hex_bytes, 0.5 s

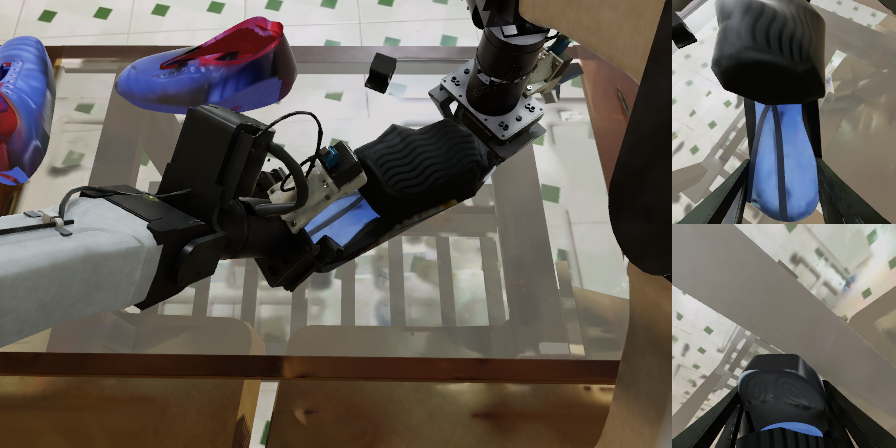R 168 525 353, 4 100 0, 59 -2 -81, 76. L -26 515 227, 54 78 32, 51 0 -86, 65. Camera 539, -1 91 41, 100 1 0

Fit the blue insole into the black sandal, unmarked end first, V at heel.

8018068007F17FD8009F48037FC8047F47F2800BC3
